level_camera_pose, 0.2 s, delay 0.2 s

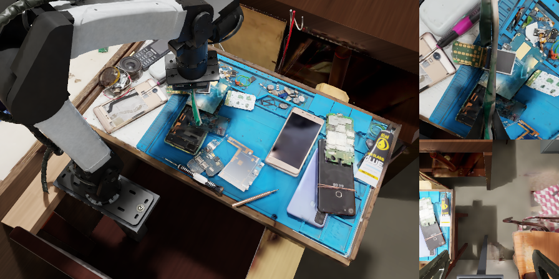R 495 401 178, 24 87 43, 88 0 -48, 93. L -37 627 455, -2 99 17, 99 0 11, 11. Camera 709, 0 88 47, 100 0 0
R624600294524587543588500452093 L491657364498599517599500511011

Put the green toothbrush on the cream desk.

L464654383499599511600500506000
